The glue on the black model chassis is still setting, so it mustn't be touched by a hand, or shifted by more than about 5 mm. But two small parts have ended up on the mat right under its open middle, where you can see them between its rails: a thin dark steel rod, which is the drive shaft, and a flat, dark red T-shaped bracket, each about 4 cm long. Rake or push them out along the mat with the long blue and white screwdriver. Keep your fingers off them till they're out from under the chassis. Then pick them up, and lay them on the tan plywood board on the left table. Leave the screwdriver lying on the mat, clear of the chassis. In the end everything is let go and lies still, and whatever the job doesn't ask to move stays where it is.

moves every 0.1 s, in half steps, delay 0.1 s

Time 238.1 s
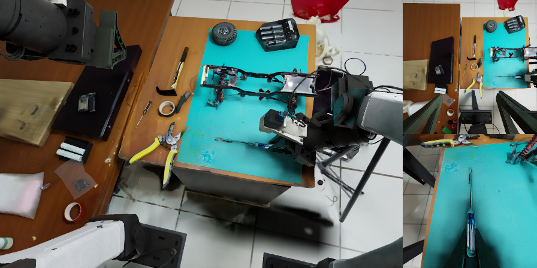C566 R530638297432573510520506598014 L455567315509588547598500481093

R511478518516498499490
R514468520517506503490
R514460522518512507490
R515454518519526507490
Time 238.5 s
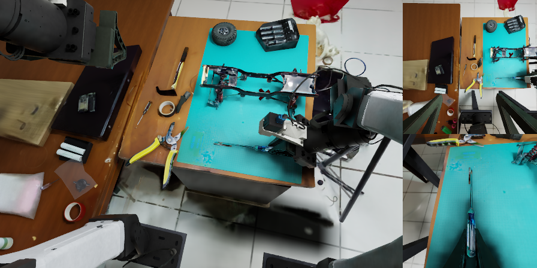C566 R530638295432573508519507598014 L455567315509588547598500481093

R519450515519540505490
R520444519519550505490
R520440523519554505490
R521436527519558505490
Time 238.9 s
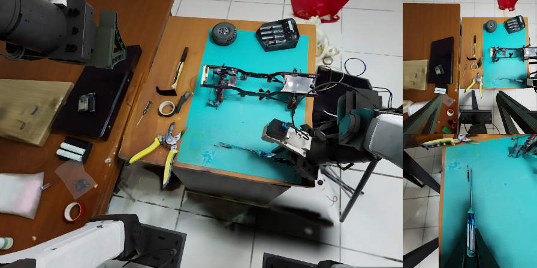C566 R531637291436574519534506594014 L455567315509588547598500481093

R521434525519558507490
R518432523520558509490
R518434523518556511490
R514436522518556511490
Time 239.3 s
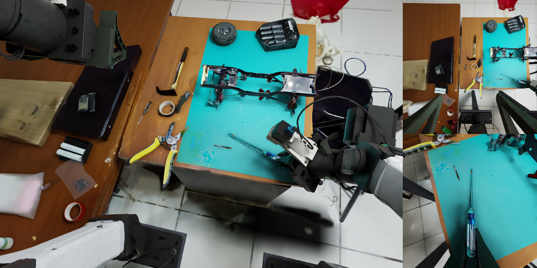C566 R534635288447576538561503579014 L455567315509588547598500481093

R510438525520556509490
R504440524520556509490
R498442523520554509490
R496444523518552509490
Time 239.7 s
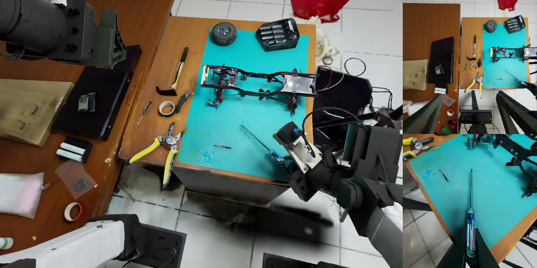C566 R534633286461577551580500560014 L455567315509588547598500481093

R496446525518552509490
R495446529520550509490
R495448529522550508490
R493448530522546508490
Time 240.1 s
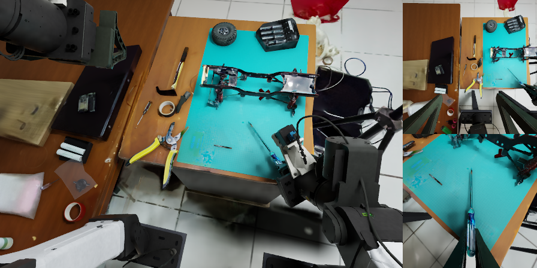C566 R533633285474578556590499543014 L455567315509588547598500481093

R493448530524546510490
R491446532524544510490
R491446532524544512490
R489446532524544512490
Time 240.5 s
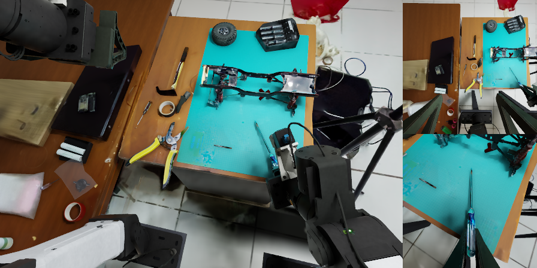C566 R531634283489579560597495524014 L455567315509588547598500481093

R487446531524544512490
R487448529525544514490
R485446529525544516490
R482444534525548516490
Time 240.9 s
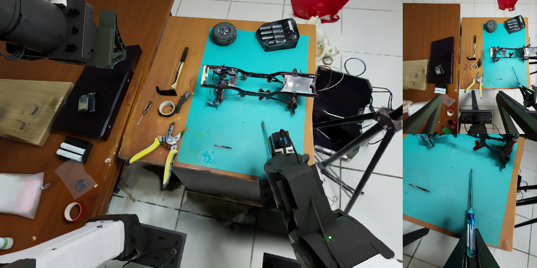C566 R531634282502578562599491509014 L455567315509588547598500481093

R476442539527550517490
R478450549528540521490
R481460554527530524490
R479468553523518524490
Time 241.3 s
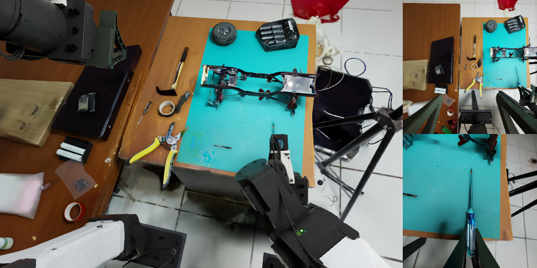C566 R531636282518577562598486489014 L455567315509588547598500481093

R477472551520510523490
R475472545516506524490
R478470538516502522490
R478474536514502522490
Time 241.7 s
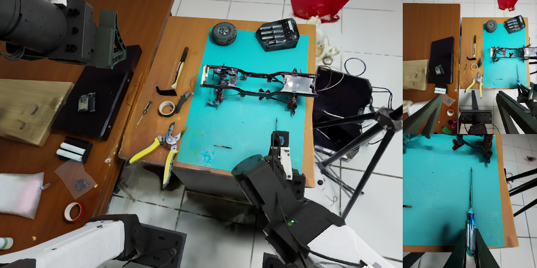C566 R531637285520575563598488484014 L455567315509588547598500481093

R476478537514500522490
R476482537512500520490
R478486534510498521490
R477484530509498519490
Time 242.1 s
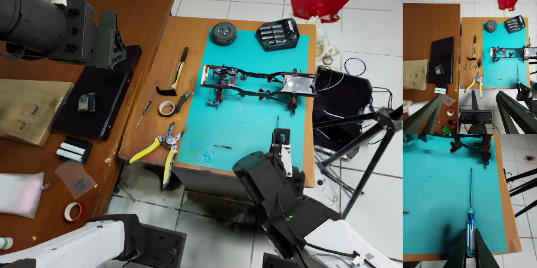C566 R531638287520574564598489481014 L455567315509588547598500481093

R476482525507496519490
R475482521507494519490
R473482521507494519490
R475482521507494519490
R475482521507494517490
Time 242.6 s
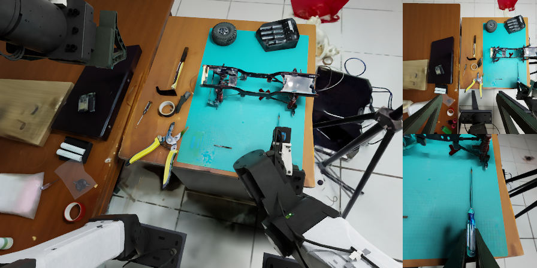C566 R531638288520574564598491481014 L455567315509588547598500481093

R475482517505494515490
R478482514506496513490
R480482516506496511490
R486484515506498509490
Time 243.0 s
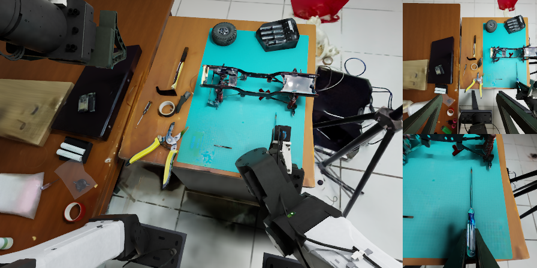C566 R530638288515575565598495483014 L455567315509588547598500481093

R494484511505500503490
R496486511
R498486511506502499490
R499488508
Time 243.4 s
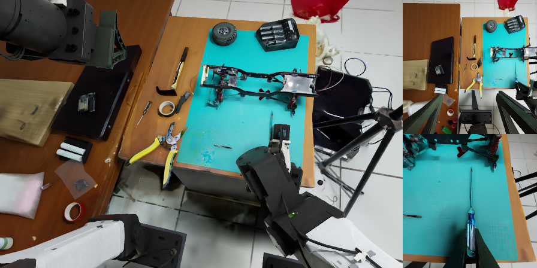C566 R528637289512575565599498484014 L455567315509588547598500481093

R503492506
R503492506
R505496503
R502496502
